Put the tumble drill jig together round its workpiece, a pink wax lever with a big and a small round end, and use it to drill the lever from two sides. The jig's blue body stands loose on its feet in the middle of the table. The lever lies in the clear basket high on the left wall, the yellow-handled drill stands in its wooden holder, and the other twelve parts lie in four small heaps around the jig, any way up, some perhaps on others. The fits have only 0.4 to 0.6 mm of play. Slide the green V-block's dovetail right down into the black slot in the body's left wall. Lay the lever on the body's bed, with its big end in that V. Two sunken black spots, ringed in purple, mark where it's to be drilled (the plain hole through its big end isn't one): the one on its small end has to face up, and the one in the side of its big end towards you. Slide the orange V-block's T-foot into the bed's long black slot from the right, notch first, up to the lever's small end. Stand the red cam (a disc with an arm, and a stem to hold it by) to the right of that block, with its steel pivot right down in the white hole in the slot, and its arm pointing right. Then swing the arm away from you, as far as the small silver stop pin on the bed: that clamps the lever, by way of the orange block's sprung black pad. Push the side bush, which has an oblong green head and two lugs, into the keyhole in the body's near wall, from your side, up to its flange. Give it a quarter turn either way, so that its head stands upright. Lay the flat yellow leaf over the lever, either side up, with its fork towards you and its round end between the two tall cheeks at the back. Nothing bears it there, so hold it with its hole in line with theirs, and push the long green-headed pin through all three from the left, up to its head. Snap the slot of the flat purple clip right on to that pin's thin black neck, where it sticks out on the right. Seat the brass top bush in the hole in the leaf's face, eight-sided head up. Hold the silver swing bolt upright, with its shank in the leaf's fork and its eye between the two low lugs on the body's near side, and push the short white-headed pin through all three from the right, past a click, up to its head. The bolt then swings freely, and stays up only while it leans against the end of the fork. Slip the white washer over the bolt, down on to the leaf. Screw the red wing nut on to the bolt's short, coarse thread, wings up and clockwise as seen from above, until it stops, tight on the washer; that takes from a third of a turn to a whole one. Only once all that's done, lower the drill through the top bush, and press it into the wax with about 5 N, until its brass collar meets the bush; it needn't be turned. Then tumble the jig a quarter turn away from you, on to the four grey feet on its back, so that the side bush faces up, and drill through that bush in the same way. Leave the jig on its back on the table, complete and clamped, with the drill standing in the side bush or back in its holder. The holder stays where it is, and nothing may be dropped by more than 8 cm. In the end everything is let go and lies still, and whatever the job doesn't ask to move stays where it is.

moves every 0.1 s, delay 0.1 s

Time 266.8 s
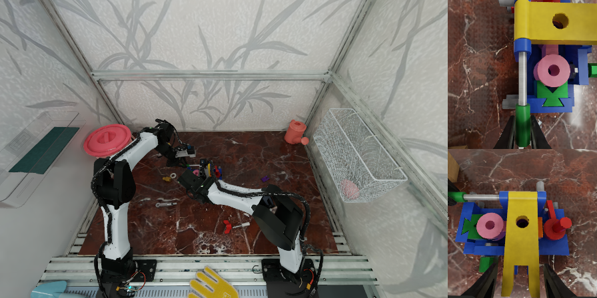C551 R478683349498570571600500503052 L455683368549587499505496400014

R502497495 L504500500
R502496495 L504500500
R503494493 L506500500
R503493492 L507500500
